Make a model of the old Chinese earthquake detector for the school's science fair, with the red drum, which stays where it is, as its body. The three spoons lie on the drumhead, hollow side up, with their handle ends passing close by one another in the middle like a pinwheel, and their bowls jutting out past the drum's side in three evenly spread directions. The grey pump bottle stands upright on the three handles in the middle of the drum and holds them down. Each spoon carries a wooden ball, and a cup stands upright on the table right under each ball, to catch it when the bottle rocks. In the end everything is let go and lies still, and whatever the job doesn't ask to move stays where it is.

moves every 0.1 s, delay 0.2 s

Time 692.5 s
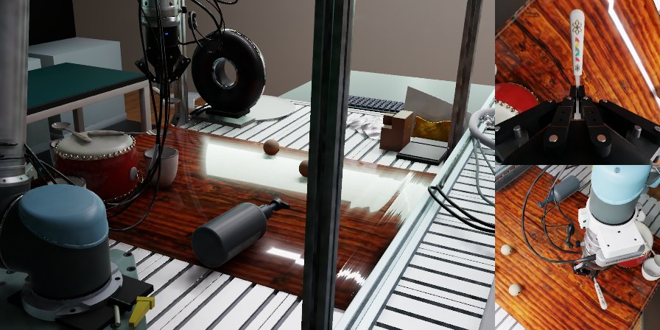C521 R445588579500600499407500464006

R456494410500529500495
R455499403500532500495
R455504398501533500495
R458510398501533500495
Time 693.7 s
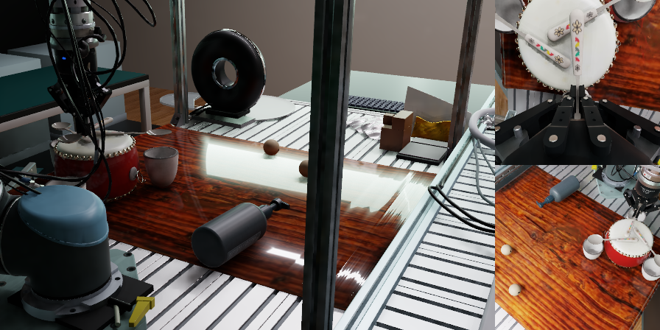C521 R417592521500600500405500532006

R498502492
R499501496
R499500498
hold
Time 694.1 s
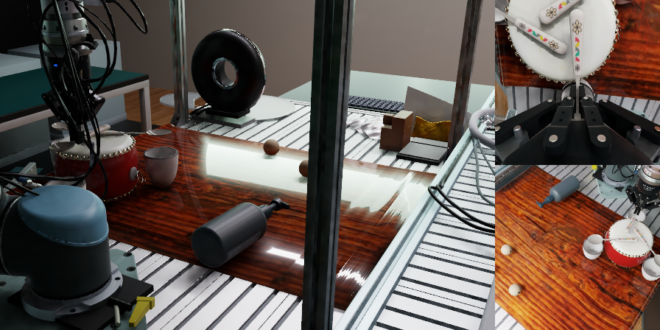C521 R416594516500600500407500537006

hold
hold
hold
hold
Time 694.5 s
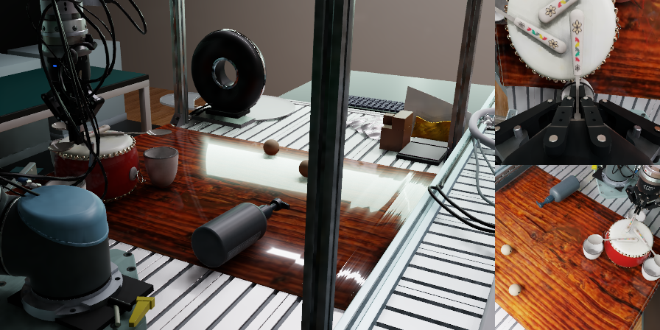C521 R416594516500600500407500537006

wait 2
R500502500
R500504500500499500495
R500505499
R500506499
R500506499500498500495
R500506500
R500505500
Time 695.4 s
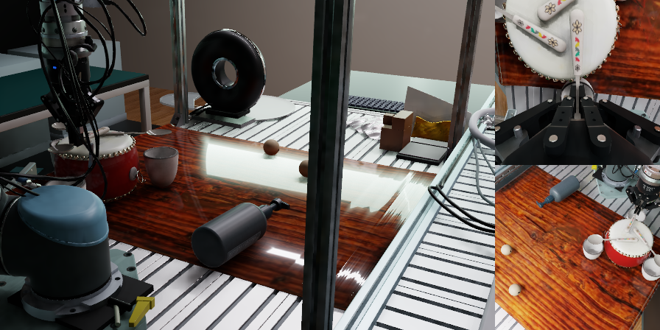C521 R415595515500600500407500537006

R501505500
R501505500
R501505500
R500505501
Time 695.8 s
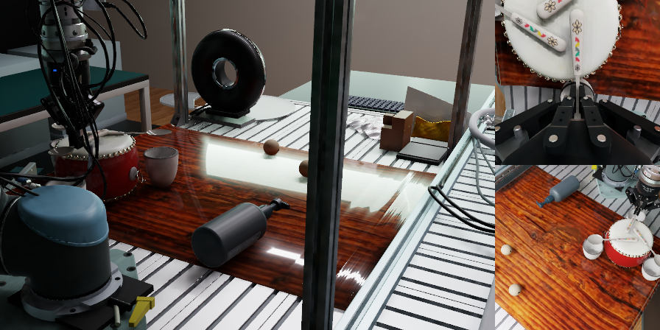C521 R415596515500600499407500536006

R500505501
R500505501
R500505501
R500505500
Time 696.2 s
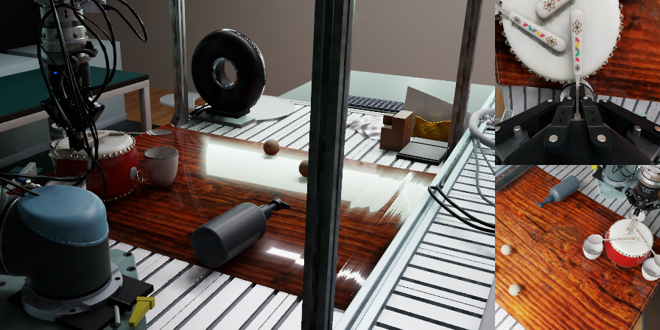C521 R415597515500600500407500535006

R500504500
R500504500
R500504501
R500504501
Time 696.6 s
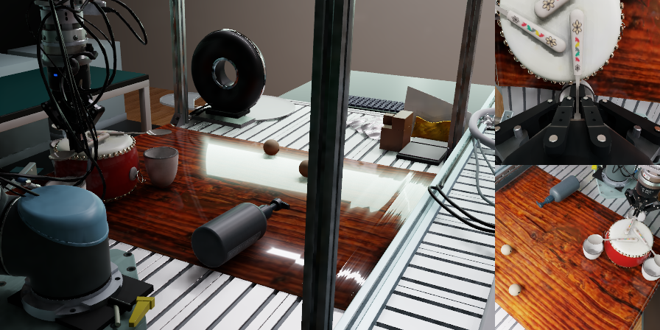C521 R415598515500600500407500535006

R500503501
R500502501
hold
hold
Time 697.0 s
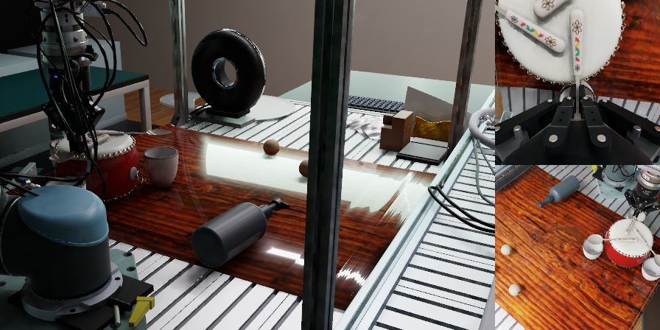C521 R415599515500600500407500535006

hold
R500501500500500500517
R500500500500500500517
R500500500500500500517
R500499500500500500517
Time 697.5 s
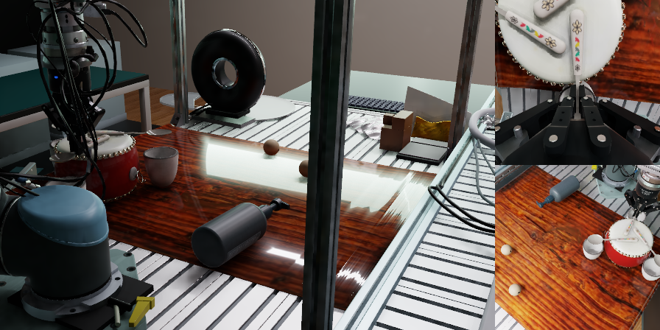C521 R415599515500600500407500535006

R500499500500500500509
hold
R500495500
R500491499
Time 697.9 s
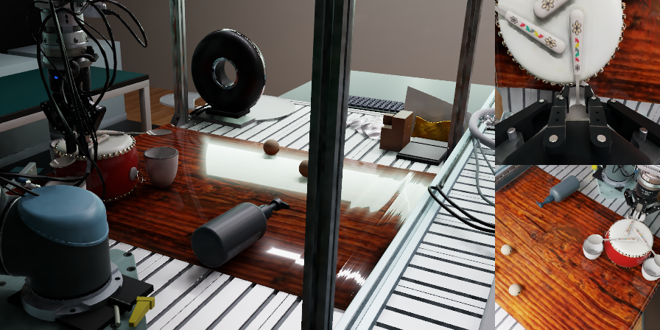C521 R415599515500600500407500535023

R504482497495502503500
R508475495490504505500
R518471490483507509540
R526468486478509511540
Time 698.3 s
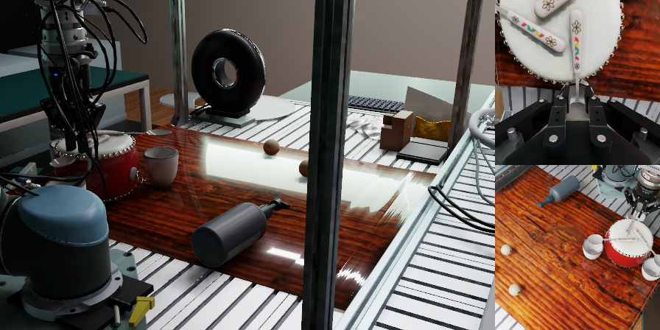C521 R416597515500600498407500536023

R523475488481508510540
R517482491487506507540
R510489495492503504540
R505494498496502502539
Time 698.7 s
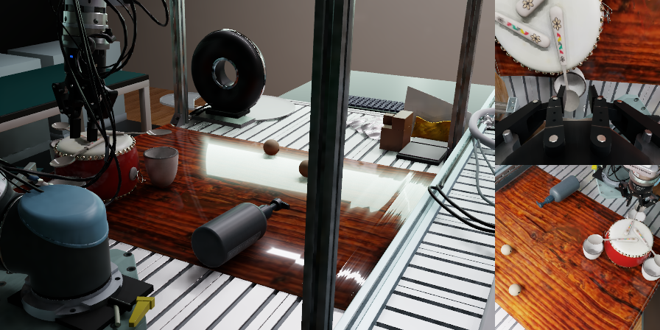C521 R420590512491598484409499542043

R502497499498501501527
R501498500499500501527
R501499500500500500519
R500500501500500500505
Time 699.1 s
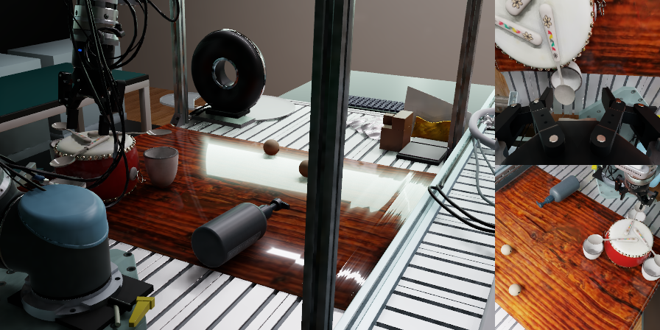C521 R422588511488597479410498544078

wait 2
R507502501
R525507501497501499500
R552514500493503499500
R584523494489505499500
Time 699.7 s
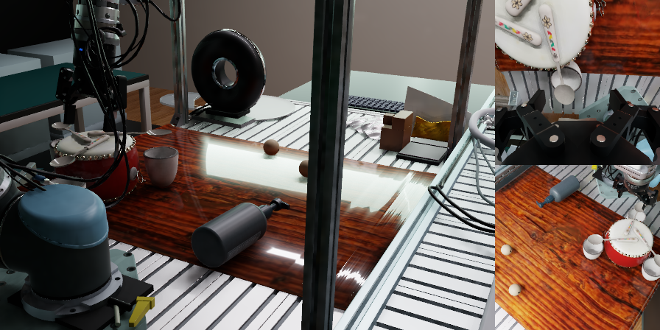C521 R423588511488597479410498544090

R611529484484507501500
R632534468481508504500
R606527469484507504500
R611529454483507507500
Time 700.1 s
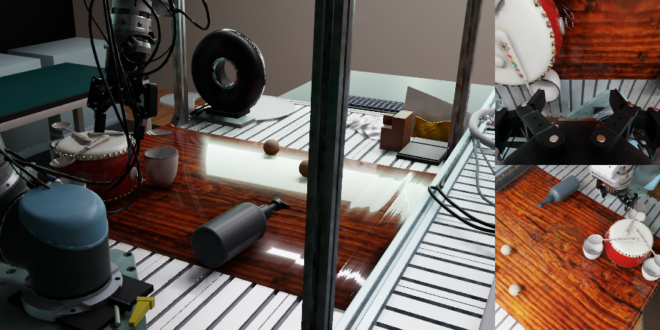C521 R444594510487594470412503548090

R609529440483507510500
R585523449487506508500
R584523437487506511500
R576522432488506512500
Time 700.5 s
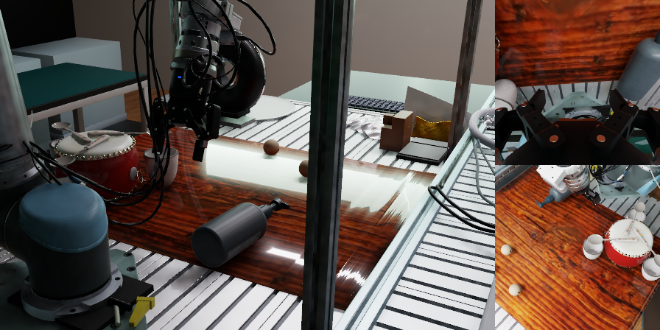C521 R468600500480589459415505552090

R568520431489505512500
R553516441492504511500
R535511458495503508500
R520507474497502505500
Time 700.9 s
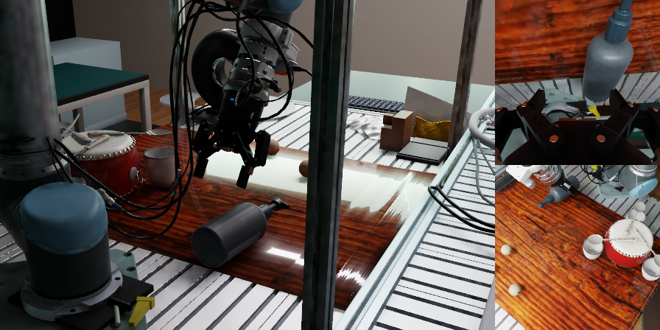C521 R488606482469581451417502556090

R510504486498501503500
R505502493
R502501497
hold
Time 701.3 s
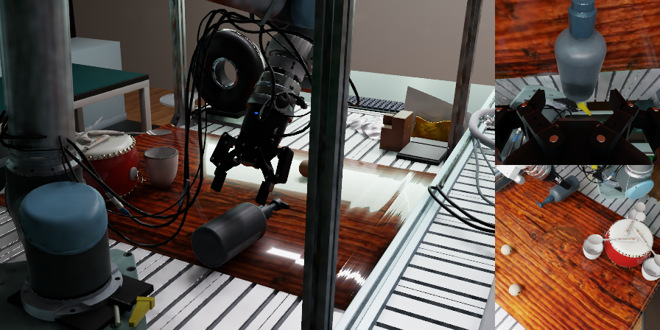C521 R493608476465579450418500557090

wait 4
R500505500
R499510500
R499513499
R499516499
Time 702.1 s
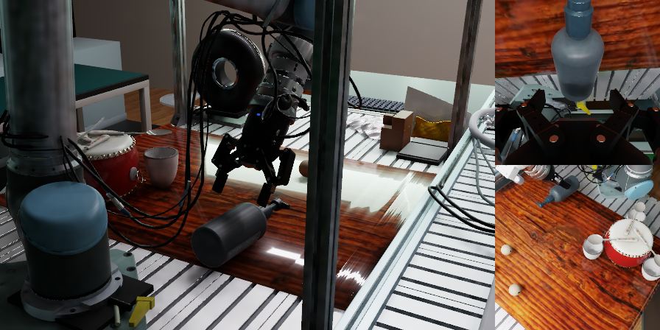C521 R493608476464578449418500557090

R499517499
R499517499
R499514499
R499513499
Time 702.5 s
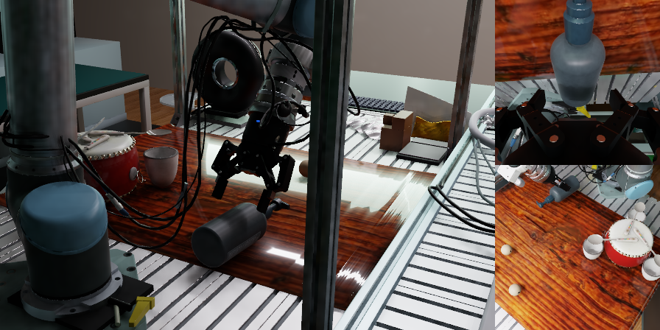C521 R493611475465579449418500557090

R499512499
R500512500
R500512500
R500511500
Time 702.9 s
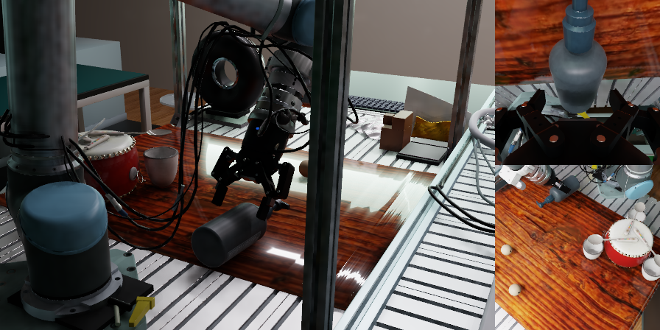C521 R493615475465579449418500557090

R500509500
R499508500
R499508500
R499507500
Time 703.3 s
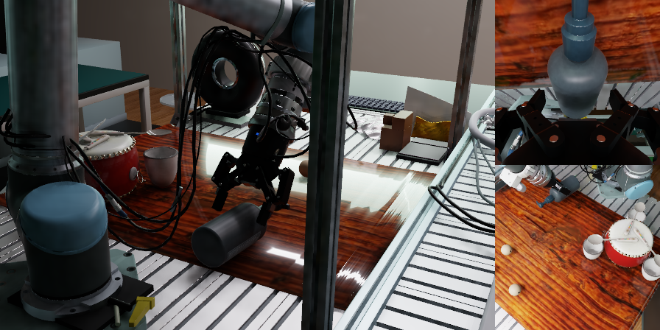C521 R493617475465579449418500557090

R499507500
R499506500
R500506500
R500506500
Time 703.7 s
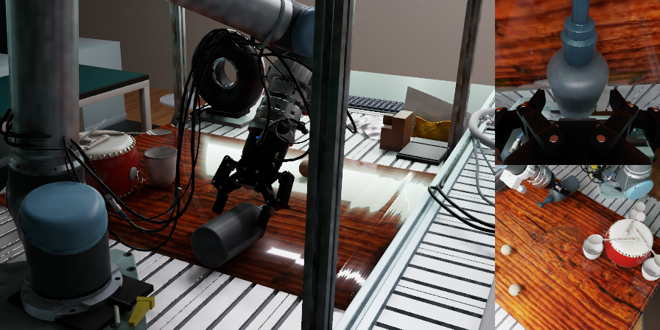C521 R493618475465578449418500557090

R500505500
R499505500
R499505499
R499505499
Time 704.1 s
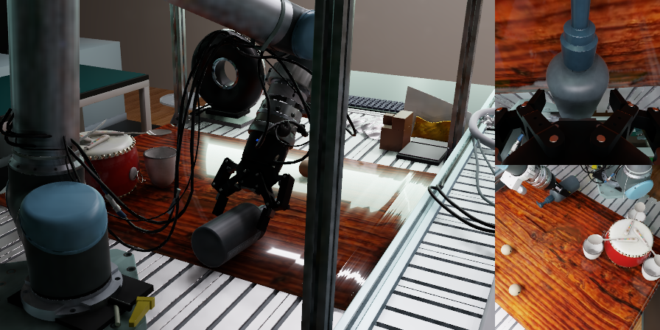C521 R493620475465578449418500557090

R499505499
R500505500
R500505500
R500505500
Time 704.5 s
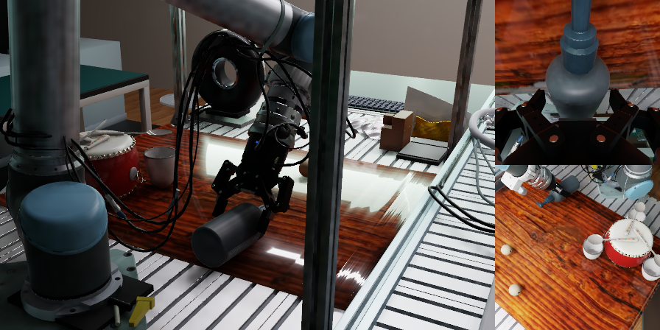C521 R493621475465579449418500557090

R499504500
R499503500
R499502500
R499501500500500500460
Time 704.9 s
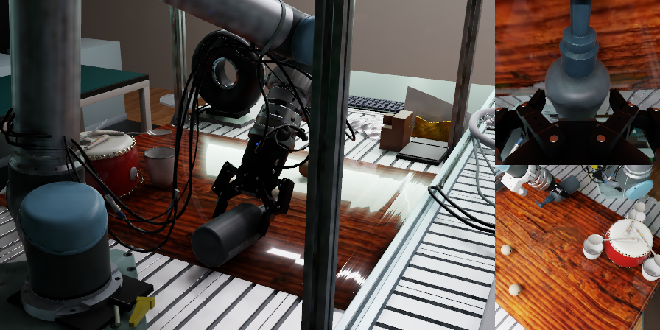C521 R493622475465578449418500557090

R499500500500500500460
R500500500500500500460
hold
R500500500500500500460
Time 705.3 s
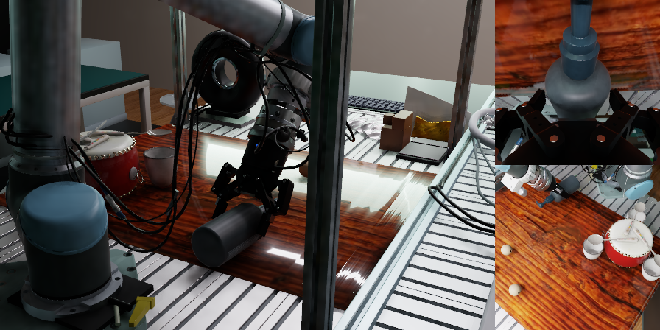C521 R493622475464578449418500557083

R500499500500500500460
R500499500500500500460
R500494500500500500460
R500490500
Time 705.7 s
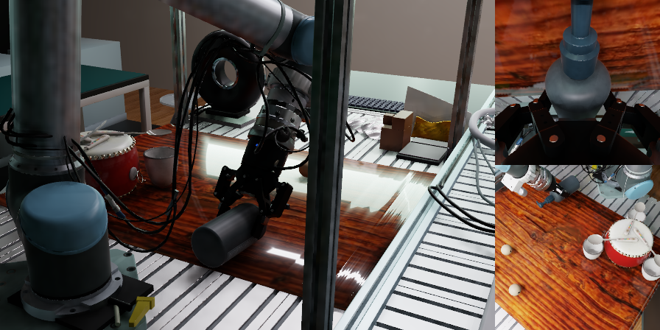C521 R493622475464578449418500557072

R500478500
R501466500
R501470500
R501476500
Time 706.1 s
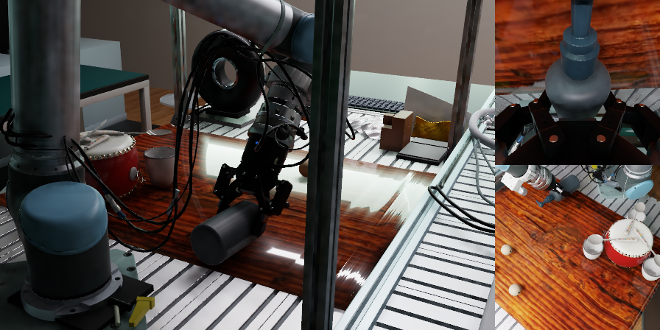C521 R493619475464578449418500557072

R501485500
R501491500
R501495500
R501497500
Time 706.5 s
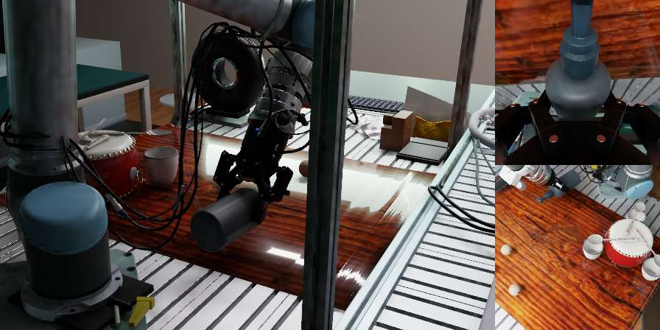C521 R493614475464578449418500557072

R500498500
R500498500
hold
hold
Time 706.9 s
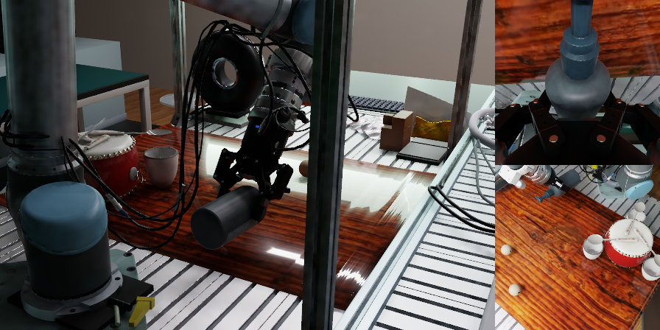C521 R493613475464578449418500557072

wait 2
R508492515504498494490
R522463551514492480490
R532416599529484463490
R528420593527485466490
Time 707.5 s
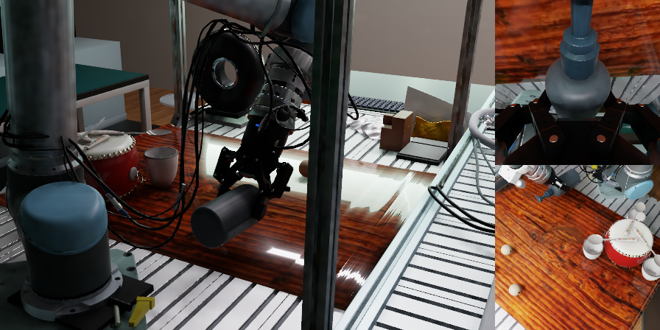C521 R493612476466579450418501557072

R519434574522488473490
R507399591530485468490
R502419570523489476490
R490383586532485471490
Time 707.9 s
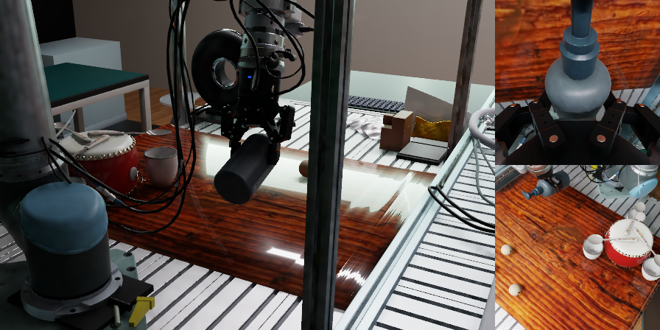C521 R501594498497594466413515548072

R488407565525488478490
R483408558524489480490
R486435539517492486490
R490457525511495491490
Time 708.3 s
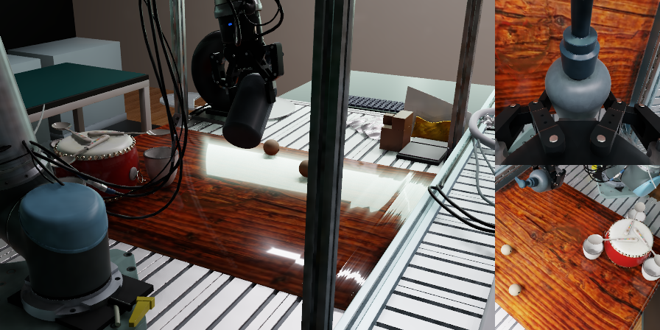C521 R501573514519597486413523543072

R494476514507497495490
R497488507504499498490
R499494504
R500497503
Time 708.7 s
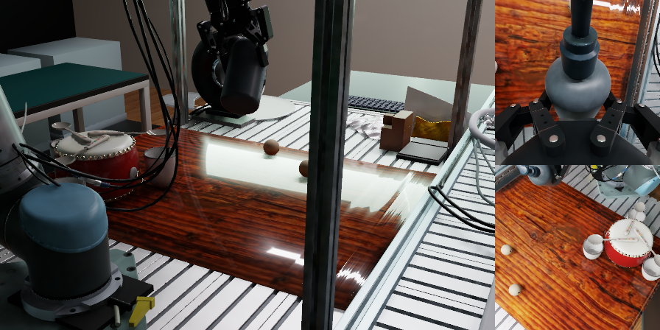C521 R498560522529596498413527541072

R500498502
hold
hold
hold
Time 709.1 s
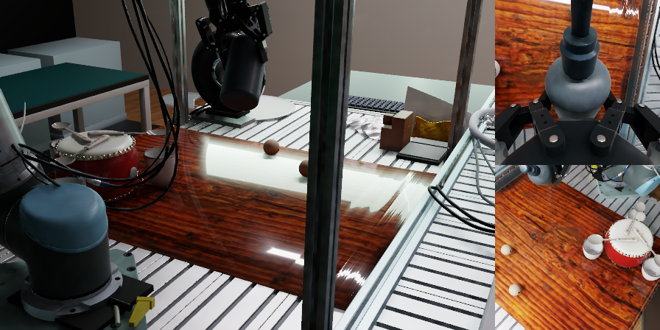C521 R498559522529596499413527541072

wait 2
R498502502500499499490
R490504509503498498490
R477508519507497495490
R459512530512495493490
R441515539517493491490
R423518545522490491490
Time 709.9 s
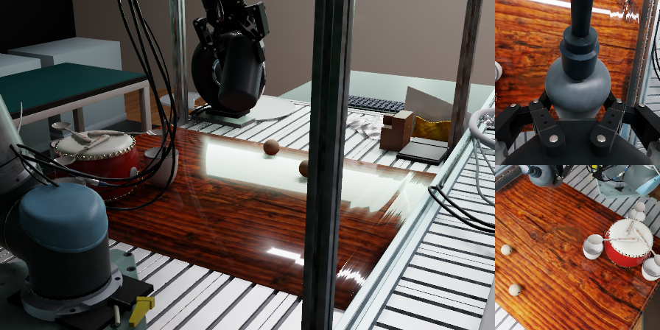C521 R495560525531595503413527541072

R406521546527489491490
R392522542531487493490
R382523534534486496490
R376522523536485500490
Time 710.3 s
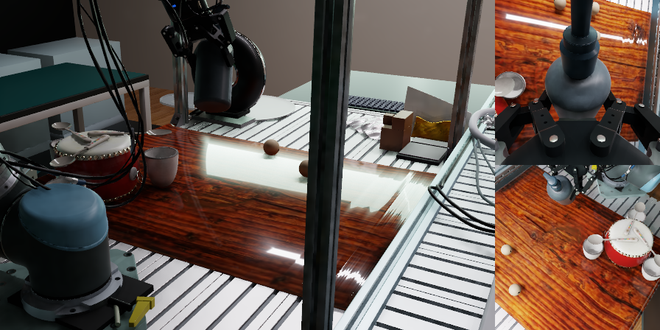C521 R476564537538589524412527539072

R375522511536484503490
R379521500535484506490
R389519490532485509490
R403517483527486510490
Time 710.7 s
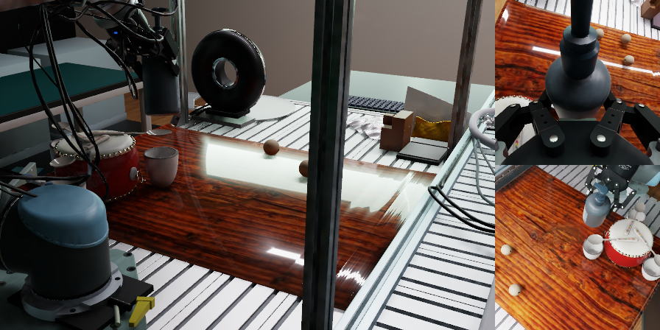C521 R451569544536579550408519536072

R421514481522489510490
R442510483516491508490
R463507488510494505490
R479504492506497503490
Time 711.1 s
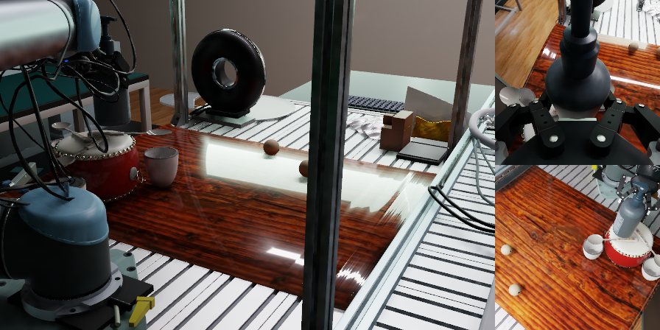C521 R424573541523565572404504527072

R490503495503498501490
R495502497
R498502499
hold
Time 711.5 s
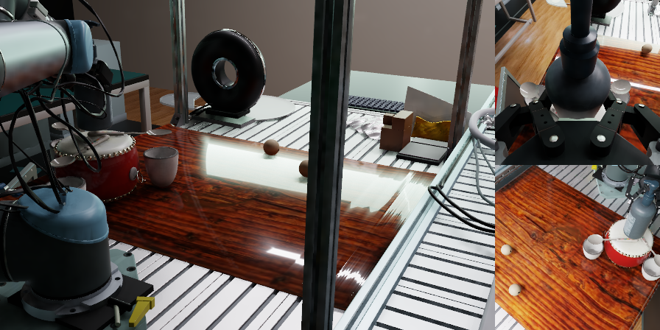C521 R419574540519562576403500524072

hold
hold
hold
hold
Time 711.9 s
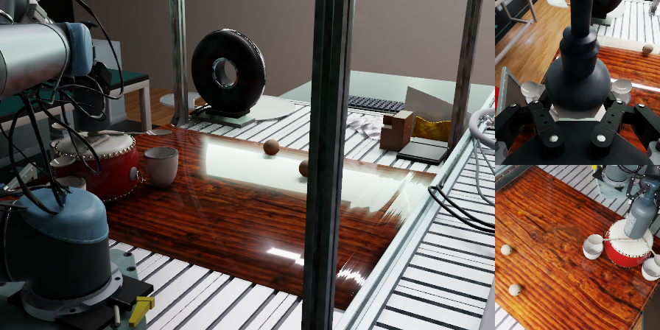C521 R419574539519562576403500524072

hold
R500495500
R500490500
R506482501500507500490
R512475502500513500490
R529466505500521500490
R544459509500527500490
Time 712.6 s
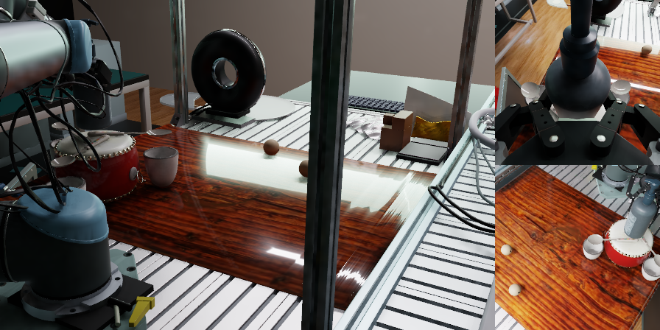C521 R419572539520562576403501525072

R557454511500531500490
R565451513500533500490
R569450514500529500490
R572450515501525500490
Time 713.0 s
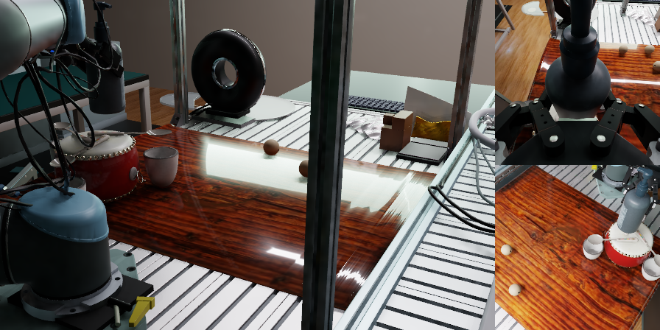C521 R429563541535562570410501544072

R556462511501518500490
R539474507500511500490
R522485504500506500490
R511492502500503500490
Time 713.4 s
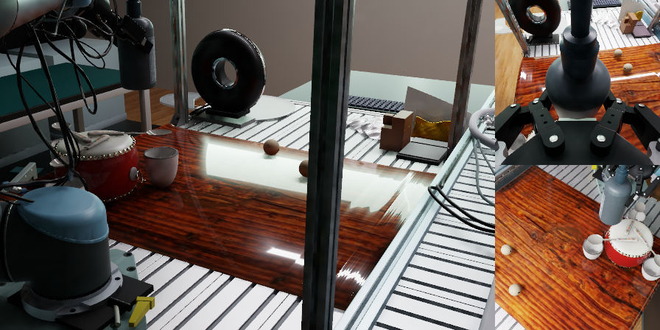C521 R444552544549562562422500562072

R505496501
R502498501
hold
hold
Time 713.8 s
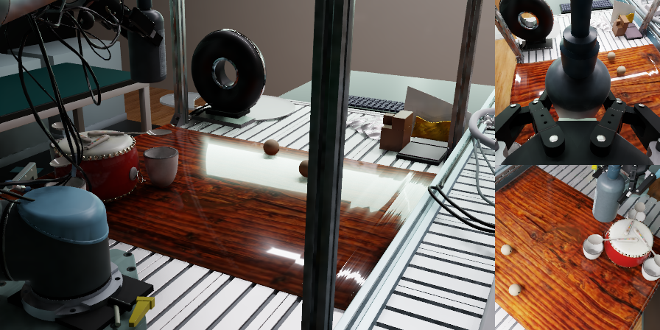C521 R449550544552562560424500565072

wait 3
R502504502
R509514510500502500490
R521529522500505500490
R536549532500508500490
R552567539500511500490
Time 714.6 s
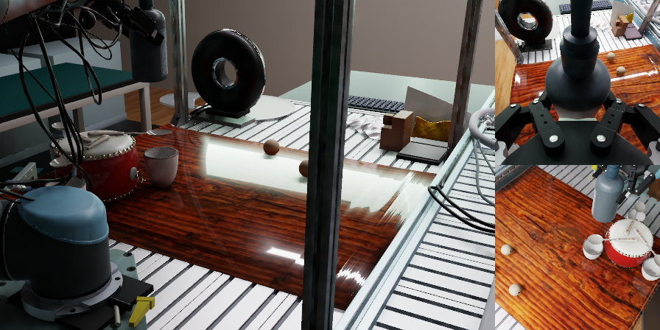C521 R449550545552561559425500566072

R567583540500513500490
R579595534500515500490
R564576523500512500490
R568580513500512500490
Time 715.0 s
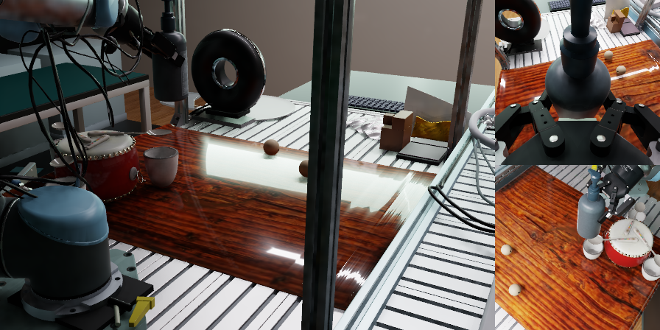C521 R461564554557561555430500572072

R569580502500512500490
R572583494499513500490
R570580486499513500490
R561570482499511499490
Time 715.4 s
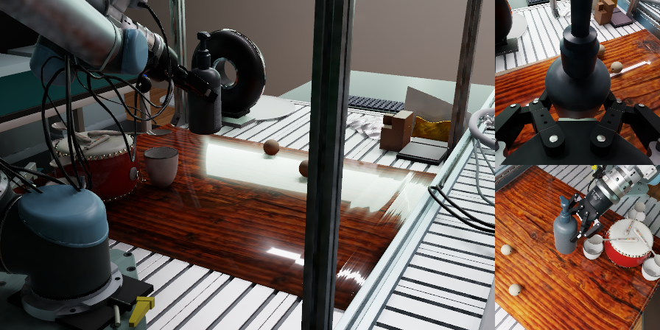C521 R478584558562561548439500579072

R546553482500509499490
R530535487500506500490
R517520491500503500490
R508511495
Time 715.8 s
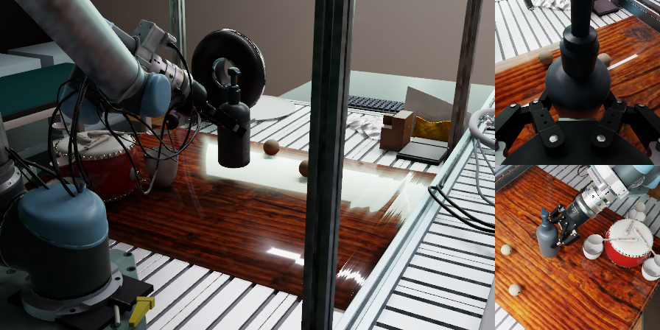C521 R493601555567561542447501585072

R503506497
R501503498
R500502499
hold
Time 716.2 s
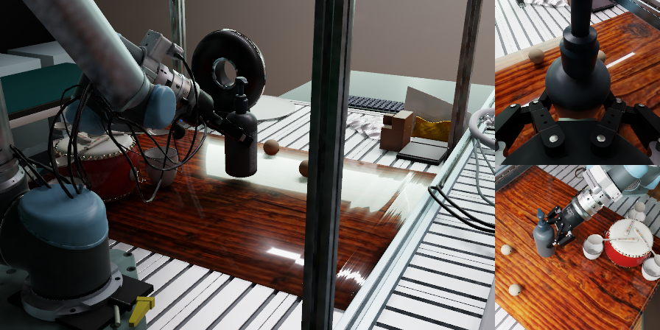C521 R496605553568561540448501586072

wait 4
R500501500
R500503500
R499504500
R499505500
R499505500
